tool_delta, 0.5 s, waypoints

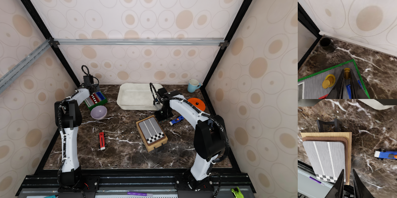R 79 676 373, -18 98 -1, 88 16 44, 20. L -454 728 714, -26 64 72, 94 1 34, 13. Camera 795, 1 77 64, 100 -1 0

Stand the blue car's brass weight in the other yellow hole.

R485497510502491500501 L500500500500500500487
